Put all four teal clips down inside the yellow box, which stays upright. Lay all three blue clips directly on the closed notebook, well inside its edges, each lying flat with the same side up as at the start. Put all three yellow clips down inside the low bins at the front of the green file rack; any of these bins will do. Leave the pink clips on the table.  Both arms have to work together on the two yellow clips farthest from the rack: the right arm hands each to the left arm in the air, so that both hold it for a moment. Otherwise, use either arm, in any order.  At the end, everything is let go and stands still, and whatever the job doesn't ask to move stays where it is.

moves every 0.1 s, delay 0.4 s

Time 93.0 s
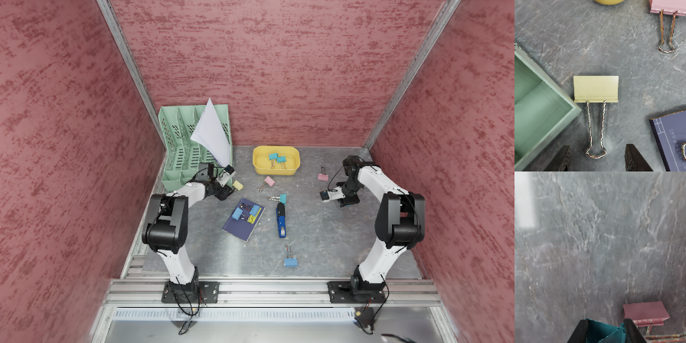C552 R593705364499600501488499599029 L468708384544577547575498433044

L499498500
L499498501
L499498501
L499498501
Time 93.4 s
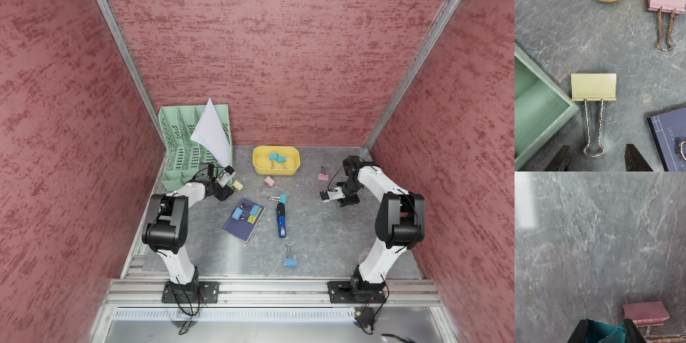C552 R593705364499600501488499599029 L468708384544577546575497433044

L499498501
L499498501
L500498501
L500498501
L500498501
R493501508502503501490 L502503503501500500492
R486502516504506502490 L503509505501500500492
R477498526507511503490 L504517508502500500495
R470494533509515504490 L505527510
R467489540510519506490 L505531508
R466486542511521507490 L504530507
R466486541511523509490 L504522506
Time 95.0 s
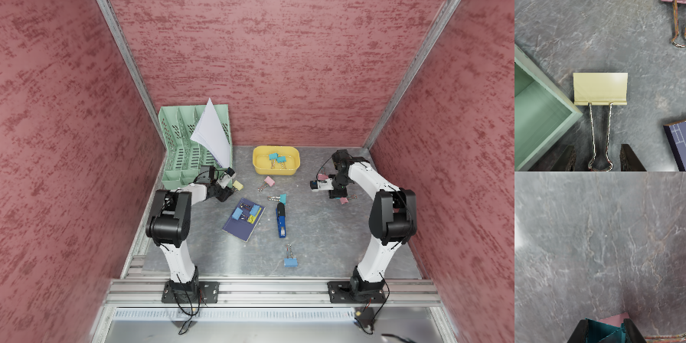C552 R583703375497599512507488599029 L468714386544576547575498434037

R464487540509524514490 L503513500
R463486540509524516490 L503513499
R463485541509524516490 L503513499
R462484541509523517490 L503511498
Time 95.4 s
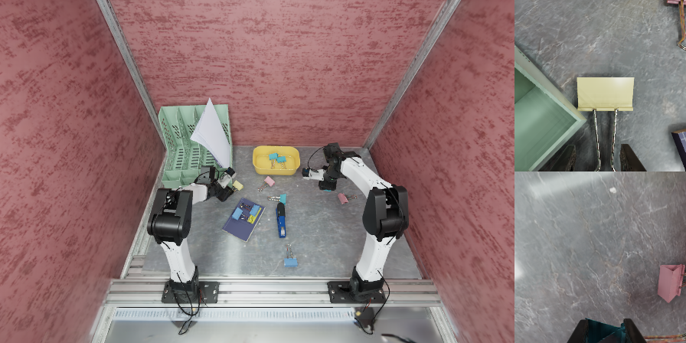C552 R574700385494598521529481594029 L468715388544575549575499434037

R462484542509523518490 L502507499
R462484541508523519490 L501503500500499501470
R462484542508523520490 L499501501500499501470
R462484542507523521490 L499501501500499501486
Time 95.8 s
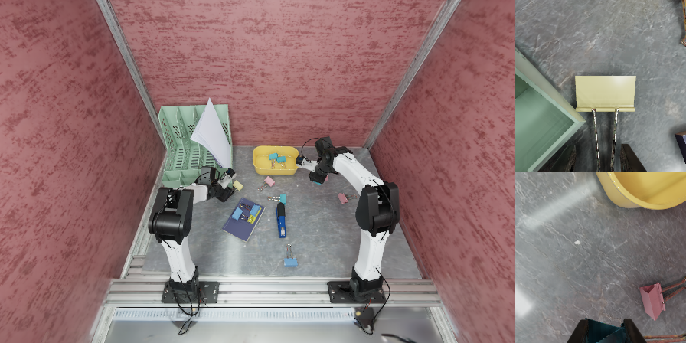C552 R564697395490595530551479583029 L469717388544576548575498434037

R462483542507522522490 L497501501500499501492
R461484542506522522490 L498501500500499501492
R461485541506522523490 L498501500500500501492
R461489541506521523490 L502487502501500500490
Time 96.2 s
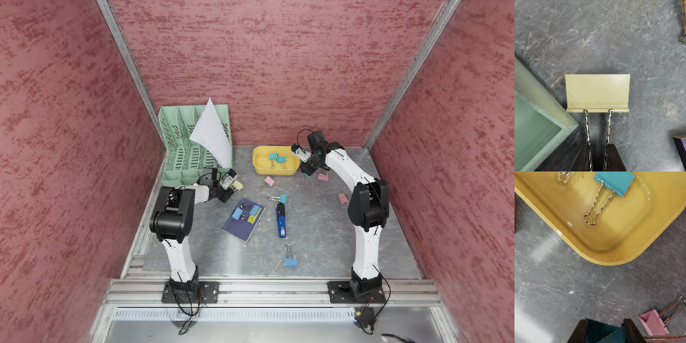C552 R554693406484590540573484566029 L470718388544576547575497434015

R462492539505521524490 L505474504
R463499539505520524490 L511465502
R463505539505519524490 L517457500500500500490
R467515535504516522490 L519457500
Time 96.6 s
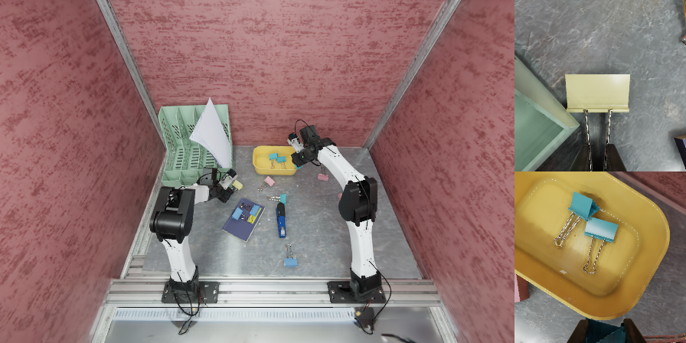C552 R545690416478585547586494550029 L470718388544576547575498434015

R470522533505514520490 L516460502503500499490
R476528526505511516490 L509470503503499499490
R480530522505508513490 L504476503
R486531516504505510490 L502477504503500499490
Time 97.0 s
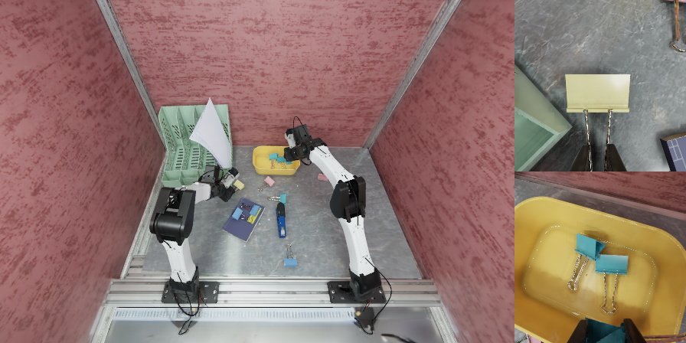C552 R536694425473580553594510532029 L472714387543578545575497434015

R489530513504502507490 L503476505505501499490
R491522510504501505490 L504475507505501498490
R491514511505500504490 L504475507506501498490
R492507510505500504514 L504477507506501498490
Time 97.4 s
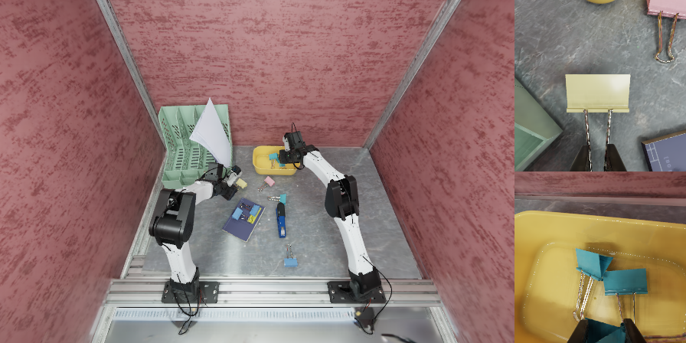C552 R532704429470578556595522521029 L475712386542579544576496435015

R493507508504499503513 L503483504504501499490
R493507506503499503510 L503493501
R493505506503499502500 L502500499
R495490506504499502500 L501503498
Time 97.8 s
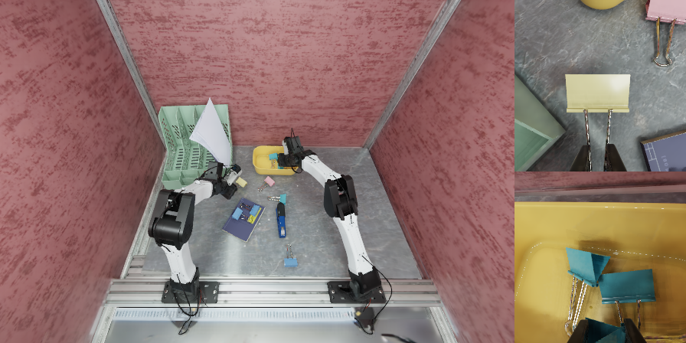C552 R531710431469576557595524519031 L475707387543578547576498435015

R498475506505499502500 L501503498
R500463505506499502500 L501503499
R500460505506499502500 L501502499
R500450503506499502500 L501502499
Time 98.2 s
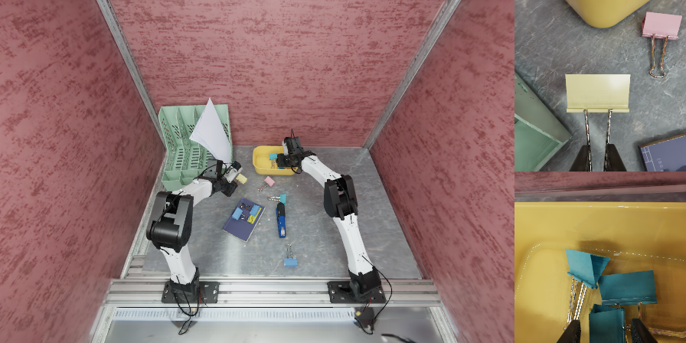C552 R531711431469576558595525519041 L475705388543577548575499434015

R499441503507499502500 L501502499
R499435503508499503500 L500502499
R499435503509499503500 L500502500
R499440503508499503500 L500502499
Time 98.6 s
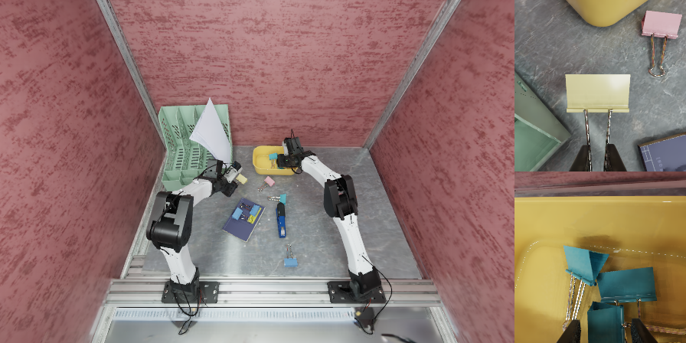C552 R531711430470577556595524518041 L475705388543577548575499434015

R499449503507499502500 L500502500
R499454503507499502500 L500502500
R499457502506499502500 L500502500
R499456502506499502500 L500502500
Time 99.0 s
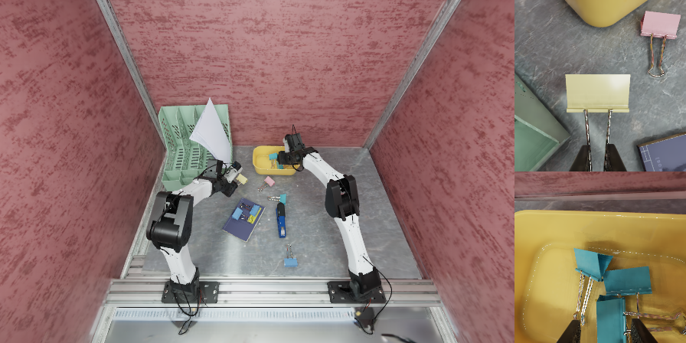C552 R531704429470577556595524518041 L475705388543577548575498434015

R498453504507499502500 L500502500
R498454504508499503500 L500502500
R499459504507499502500 L500502500
R499464503507499502500 L500502500
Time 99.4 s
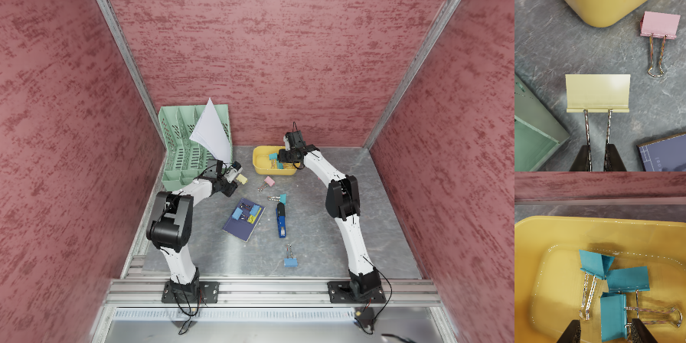C552 R532701428470577556595524518041 L476705388543577547575498434015

R498465503507499502500
R498465504507499502500 L500502500
R499465504507499502500 L500502500
R499465505507499502500
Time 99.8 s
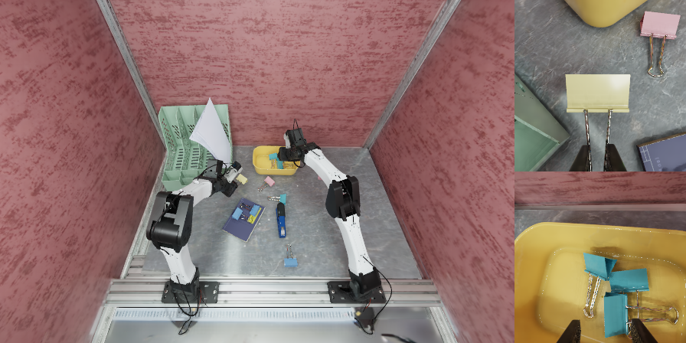C552 R532698428470577556595524518041 L476705388543577547575498434015

R498466505507499502500
R498473504506499502500
R500485502504499501500
hold
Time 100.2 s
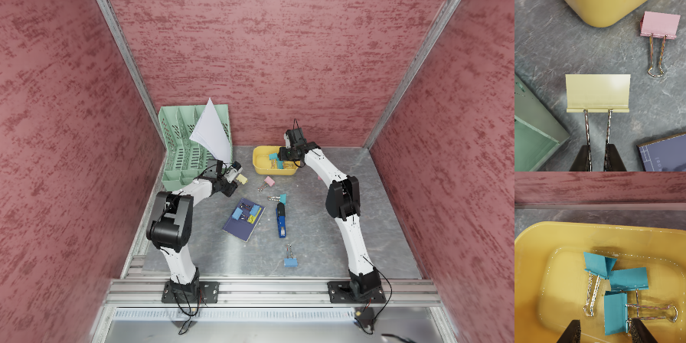C552 R532697428470577556595524518041 L476705388543577547575498434015

R500508501
R500512500
R500512500
R500512500
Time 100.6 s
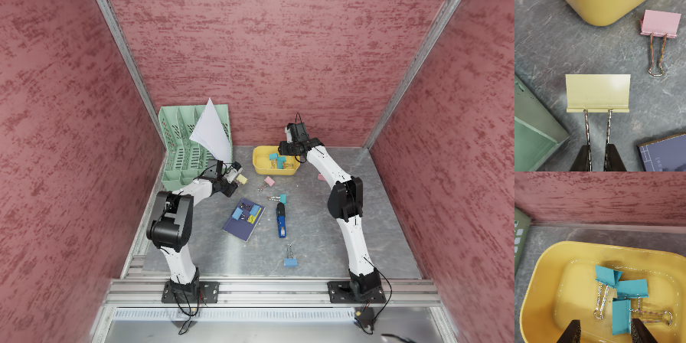C552 R531686429468572561595525521041 L475705388543577547575498434015

R501509500
R500506501
R500506500
R500506500
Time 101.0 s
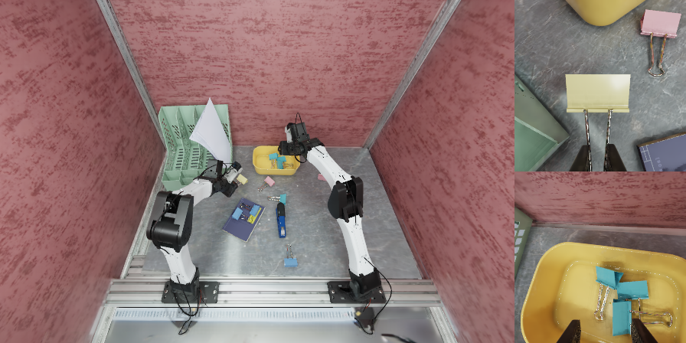C552 R531687429467572561595525521041 L475705388543577547575498434015

R501506500
R501506500
R501506500
R500505500
R500504500
R500503500
R500507492497495498495 L498496501503503504490
